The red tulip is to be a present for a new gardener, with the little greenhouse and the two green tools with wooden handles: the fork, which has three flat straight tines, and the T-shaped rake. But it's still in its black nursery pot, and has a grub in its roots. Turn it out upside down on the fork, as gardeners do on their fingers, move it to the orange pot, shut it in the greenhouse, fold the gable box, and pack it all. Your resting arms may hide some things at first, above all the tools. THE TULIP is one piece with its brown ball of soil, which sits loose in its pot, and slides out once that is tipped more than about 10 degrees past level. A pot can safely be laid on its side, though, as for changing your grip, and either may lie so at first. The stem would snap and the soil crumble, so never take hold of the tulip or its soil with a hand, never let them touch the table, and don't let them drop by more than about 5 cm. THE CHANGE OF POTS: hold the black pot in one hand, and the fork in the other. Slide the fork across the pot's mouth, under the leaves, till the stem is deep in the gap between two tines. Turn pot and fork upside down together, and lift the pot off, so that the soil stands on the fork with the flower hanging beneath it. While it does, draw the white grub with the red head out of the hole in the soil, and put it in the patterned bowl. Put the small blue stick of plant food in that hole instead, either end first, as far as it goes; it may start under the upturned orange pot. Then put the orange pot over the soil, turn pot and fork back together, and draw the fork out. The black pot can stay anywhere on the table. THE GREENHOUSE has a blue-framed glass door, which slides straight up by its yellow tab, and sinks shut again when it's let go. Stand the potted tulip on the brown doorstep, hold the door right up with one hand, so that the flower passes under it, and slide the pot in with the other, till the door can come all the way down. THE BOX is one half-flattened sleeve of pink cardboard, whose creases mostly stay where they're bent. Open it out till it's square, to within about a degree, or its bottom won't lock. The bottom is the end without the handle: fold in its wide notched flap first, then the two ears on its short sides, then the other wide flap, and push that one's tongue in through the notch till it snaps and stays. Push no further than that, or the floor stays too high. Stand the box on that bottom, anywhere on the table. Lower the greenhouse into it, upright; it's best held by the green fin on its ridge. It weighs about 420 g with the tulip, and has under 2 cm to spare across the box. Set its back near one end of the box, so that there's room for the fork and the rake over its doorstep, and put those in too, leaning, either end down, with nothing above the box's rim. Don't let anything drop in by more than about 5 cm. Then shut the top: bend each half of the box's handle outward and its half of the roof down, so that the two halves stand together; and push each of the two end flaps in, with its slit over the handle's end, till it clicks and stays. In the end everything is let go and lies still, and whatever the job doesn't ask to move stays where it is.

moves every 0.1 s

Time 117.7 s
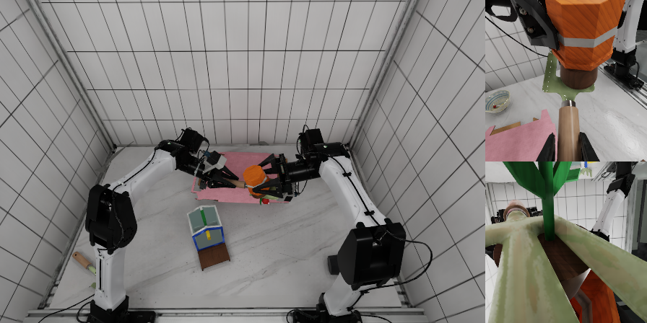C549 R505645358402521494505494400062 L492664370593525473469512406022

R495497498508499505490
R496496498506500503490
R496496499505500502490
R495496500504499502490
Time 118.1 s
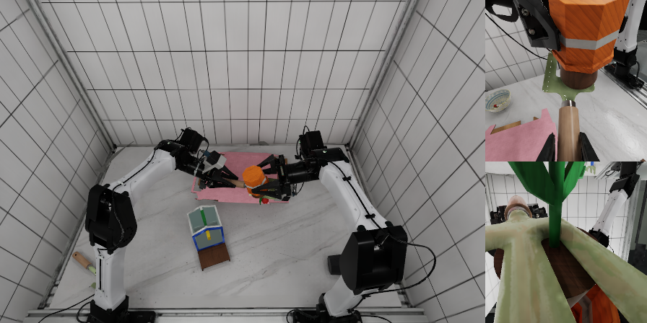C549 R504645358402518494506500400062 L491664371593525473470512405022

R495496501504499501490
R496495502
R496495501 L502499499
R497495501 L502499499
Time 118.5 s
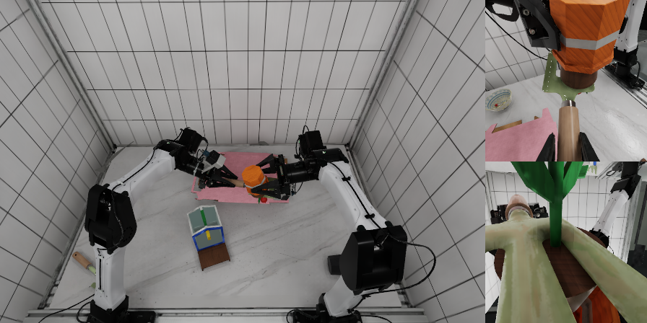C549 R504645358402518494506501400062 L491664371593525474470512405022

R497495501
R497495501 L501499499
R497495501 L501499499
R497495501 L502499499
R497495501 L502499499
R497495501 L501499499
R497495501 L501499499
R497496500 L502500499
